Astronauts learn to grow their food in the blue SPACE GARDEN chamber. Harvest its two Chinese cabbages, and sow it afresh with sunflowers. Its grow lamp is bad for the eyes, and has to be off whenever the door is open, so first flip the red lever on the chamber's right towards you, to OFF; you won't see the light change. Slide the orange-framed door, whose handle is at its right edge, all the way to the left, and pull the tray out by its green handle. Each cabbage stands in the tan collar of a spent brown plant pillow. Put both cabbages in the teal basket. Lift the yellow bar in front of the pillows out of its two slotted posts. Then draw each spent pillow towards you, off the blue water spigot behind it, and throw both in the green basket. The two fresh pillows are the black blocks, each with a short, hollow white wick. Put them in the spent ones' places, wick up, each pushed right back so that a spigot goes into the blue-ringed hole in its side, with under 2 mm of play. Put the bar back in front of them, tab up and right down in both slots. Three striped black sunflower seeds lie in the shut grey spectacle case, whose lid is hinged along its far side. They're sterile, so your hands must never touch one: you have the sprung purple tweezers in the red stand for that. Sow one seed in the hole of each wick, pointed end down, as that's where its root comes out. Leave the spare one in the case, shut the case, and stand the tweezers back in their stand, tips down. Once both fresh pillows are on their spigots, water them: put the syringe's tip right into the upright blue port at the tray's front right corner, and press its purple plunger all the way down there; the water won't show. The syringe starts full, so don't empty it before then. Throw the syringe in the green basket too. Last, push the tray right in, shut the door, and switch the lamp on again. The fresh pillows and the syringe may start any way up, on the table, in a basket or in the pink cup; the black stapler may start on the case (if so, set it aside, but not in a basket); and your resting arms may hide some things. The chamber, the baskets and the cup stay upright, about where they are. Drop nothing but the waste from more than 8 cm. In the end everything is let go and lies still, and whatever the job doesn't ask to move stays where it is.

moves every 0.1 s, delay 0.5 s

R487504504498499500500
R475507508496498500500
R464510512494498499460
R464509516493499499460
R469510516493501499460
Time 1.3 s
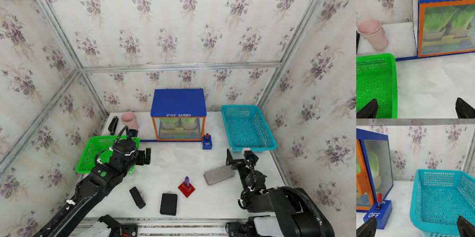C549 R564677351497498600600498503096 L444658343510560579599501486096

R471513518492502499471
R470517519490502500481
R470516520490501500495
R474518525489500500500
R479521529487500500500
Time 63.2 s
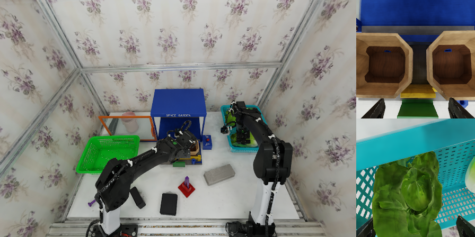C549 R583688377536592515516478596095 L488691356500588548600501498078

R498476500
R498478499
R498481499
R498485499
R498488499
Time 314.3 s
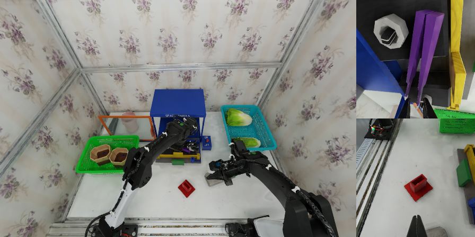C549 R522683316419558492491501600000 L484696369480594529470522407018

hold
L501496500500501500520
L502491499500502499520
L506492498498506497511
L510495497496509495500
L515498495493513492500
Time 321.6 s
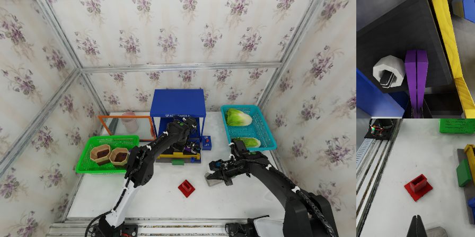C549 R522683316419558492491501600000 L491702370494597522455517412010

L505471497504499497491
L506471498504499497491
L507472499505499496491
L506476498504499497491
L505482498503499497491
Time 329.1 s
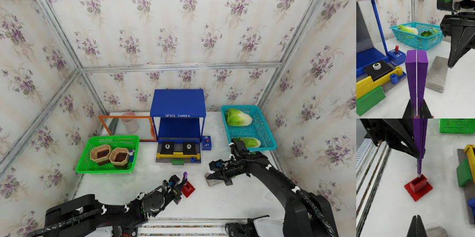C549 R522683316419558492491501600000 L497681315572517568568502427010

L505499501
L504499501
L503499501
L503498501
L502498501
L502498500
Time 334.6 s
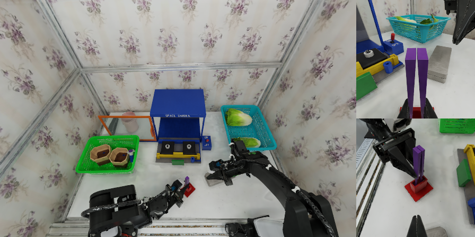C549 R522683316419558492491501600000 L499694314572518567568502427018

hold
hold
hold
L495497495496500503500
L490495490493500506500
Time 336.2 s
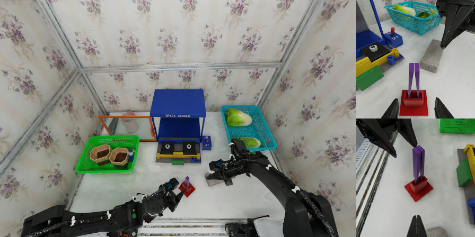C549 R522683316419558492491501600000 L492682308568538563568499427045

L500492526494504503460
L497491539494502503476
L499491528496502502500
L508494524496503503500
L514495523495503503500
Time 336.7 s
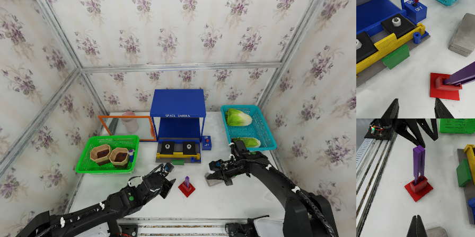C549 R522683316419558492491501600000 L480688319551562559574502433035

L517494529495501503500
L512494526496500502500
L509498518
L507501511
L507503508
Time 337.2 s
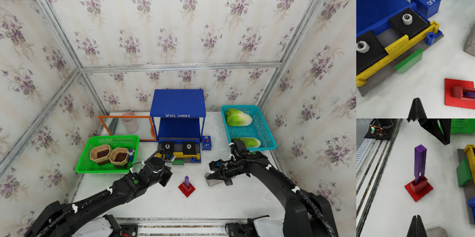C549 R522683316419558492491501600000 L479689331546571554576501435000

L508500509
L509498509503501497500
L509497509503501497500
L509497509503501497500
L509498509503501497500
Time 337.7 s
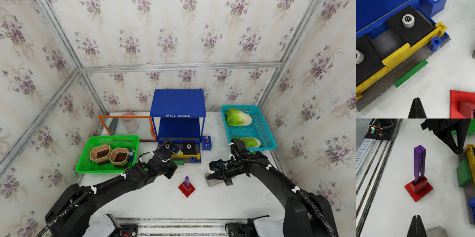C549 R522683316419558492491501600000 L483693338541576550576501435000

L508496508503501497500
L507494507503501497500
L506492505503501497500
L505491505503501497500
L505492504502501497500
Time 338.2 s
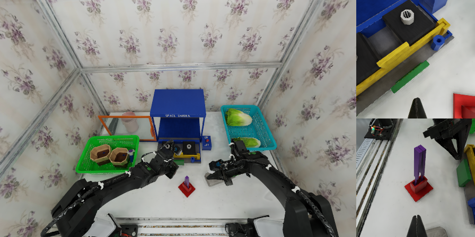C549 R522683316419558492491501600000 L484696339541577549576501435000

L505492504502501497500
L504493503502501498500
L504494503
L503495503
L502495502
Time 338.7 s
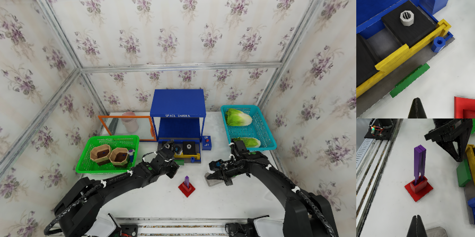C549 R522683316419558492491501600000 L485697340542576550576501435000

L502496502
L501496502
L500497501
hold
hold
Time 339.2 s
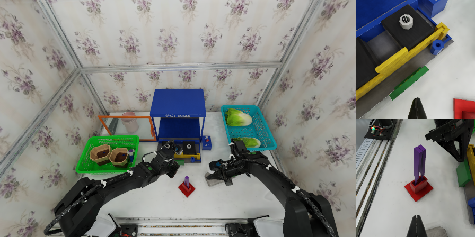C549 R522683316419558492491501600000 L485696341543575550575501434000

hold
L498512501
L496525503
L495535505
L492543504
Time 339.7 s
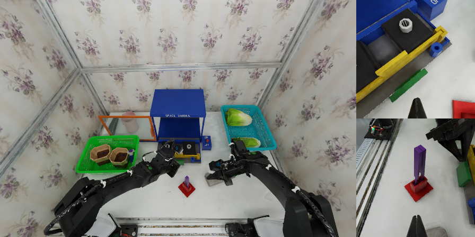C549 R522683316419558492491501600000 L486695341544574551575501434000

L494530509
L497515514
L499506519501499498500
L501502524502497498500
L501498537505492498500
L500495548507488497500
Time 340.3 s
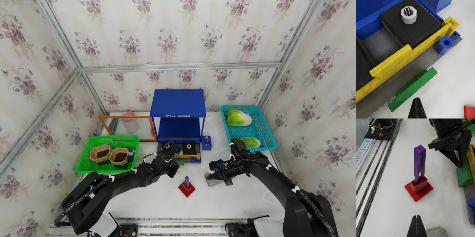C549 R522683316419558492491501600000 L485703343543575551576501435000

L498494556508485497500
L497492561509483497500
L496491551509485497500
L495491551510484497500
L495491553510483497500
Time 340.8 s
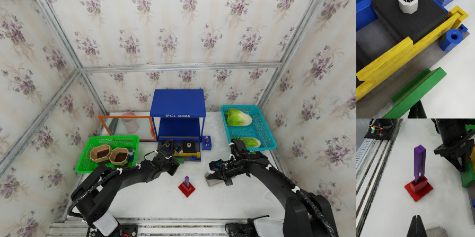C549 R522683316419558492491501600000 L486708348544576547575498434000

L495491549510484497500
L494490552510483497500
L493490553510482497500
L493490555510483497500
L492490553509484497500
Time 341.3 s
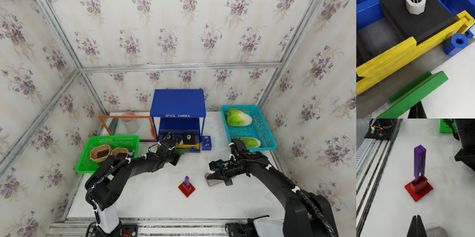C549 R522683316419558492491501600000 L487708362540574554582498443000

L492490544508487498500
L492490539507489498500
L491491536506491499500
L491491536506492499500
L491491529506492499500
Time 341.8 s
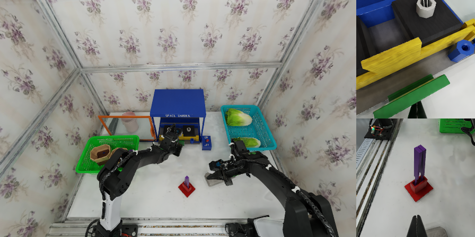C549 R522683316419558492491501600000 L488709378533571562588499453000

L491491523506493499500
L491492517506494499500
L492493516506494499500
L492492516506494499500
L492493516506494499500
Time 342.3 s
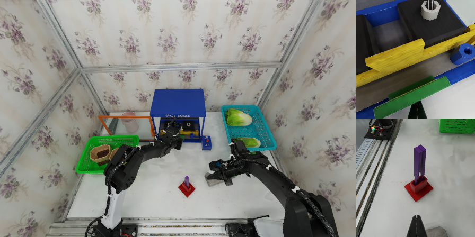C549 R522683316419558492491501600000 L488708387531570565591499458000

L492489501506494499500
L492485486505494499500
L492486487505494500500
R505500495 L495482473504496500500
R511500489 L502481461
R515500483 L502486448
R522500475 L496484449501501499500
R525501468 L485482455503499498500
R525501467 L478484463503498498500
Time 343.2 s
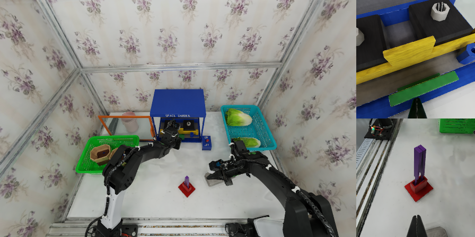C549 R522683316419558492491501600000 L485706388527566570593501463000

R515501474498497500500 L471483475505497497500
R507501483498496500500 L466483484507497497500
R502502489498497500500 L460485487508497497500
R502502492 L472490488506499498500
R501502494 L476489488506501499500
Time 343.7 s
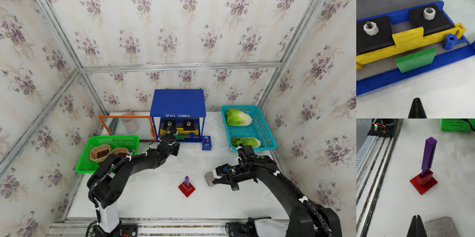C549 R529682310419558495493499600000 L482699374527562574594502465000

R501502494497499500500 L476487487507502499500
R501502495 L468486485508501499500
R501502497 L478490486506502499500
R501502499 L480489487506503498500
L482491487506504498500
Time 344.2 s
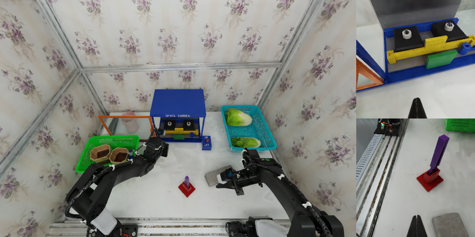C549 R532682306418557493491499600000 L467691372523552582596501473000

L478493485505504499500
L482493486505504499500
L493496487503506500500
L499502492501506500500
L502506496500506500500
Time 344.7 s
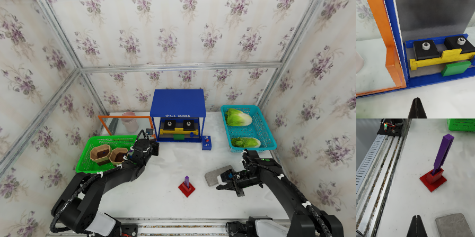C549 R532682304418557491490501599000 L454684371519542589598501479000

L503508498499506500500
L504511499498506500500
L505513499497506501500
L506512500497506501500
L506509501498505501500
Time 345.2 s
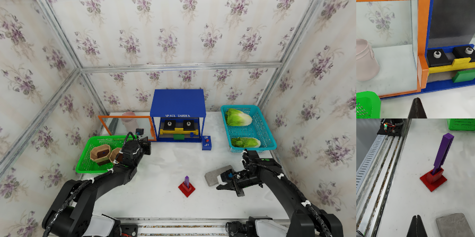C549 R532683304418557491490501599000 L445679372517533593598500482000

L506507502499505500500
L507507499498505500500
L508508497498505500500
L510508495497506501500
L510509495497506501500
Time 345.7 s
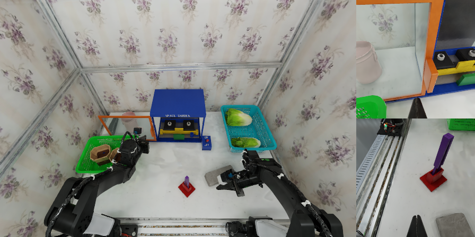C549 R532683304418557491490501599000 L442679374517531593598500482000

L510510494497506501500
L509510494497505501500
L508510494497504501500
L506510495497503501500
L504509495497502500500
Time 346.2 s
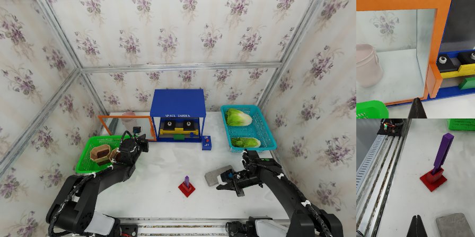C549 R532683304418557491490501599000 L441678375517530594598500482000

L502509496497501500500
L501508496
L500506497
L500505498
L500503498
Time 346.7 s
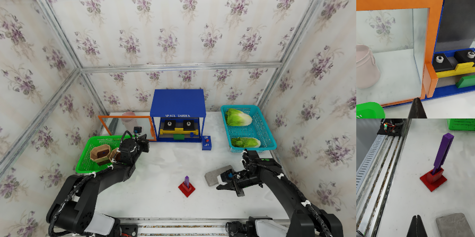C549 R532683304418557491490501599000 L443679375520530593598500479000

hold
hold
hold
hold
hold
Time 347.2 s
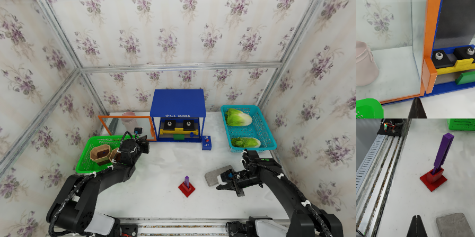C549 R532683304418557491490501599000 L443680374521532592598500478000

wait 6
L503501514
L506503527
L514503533
L521496531
L527490520504500499500
L529488513504499499500
L534489508504499499500
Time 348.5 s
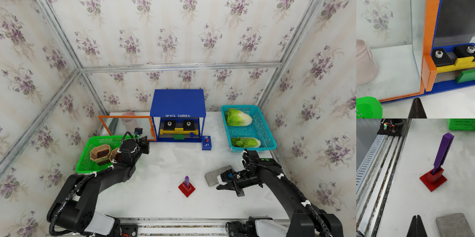C549 R532683304418557491490501599000 L443682375521534592598500478000

L540490507503500499500
L543491507503499498500
L545491507502499498500
L543492507502498498500
L543492506502498498500
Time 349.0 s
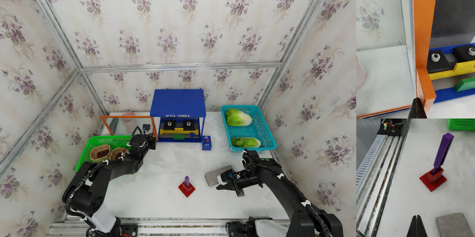C549 R532683304418557491490501599000 L452685382520535591597501478000

L543493506502498498500
L544493506502498498500
L545494506502498499500
L545494506
L545495505
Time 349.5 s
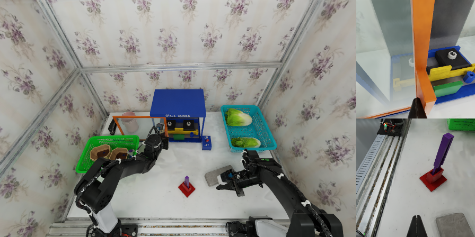C549 R532683304418557491490501599000 L470684382522534591597502476000

L545495505
L545496505
L545496504
L545497504
L545498503
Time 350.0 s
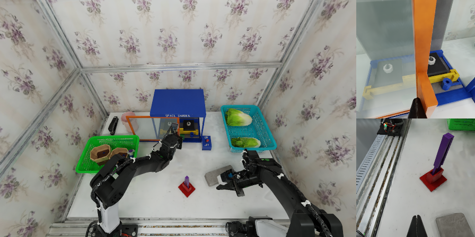C549 R532683304418557491490501599000 L488684382522533592597502476000

L532499503
L524500503
L518500503
L520500504
L523500503
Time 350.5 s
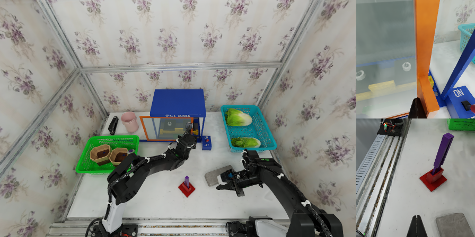C549 R532683304418557491490501599000 L507683382522532592597502476000

L525501502
L525501502
L517501502
L511501502
L512500499
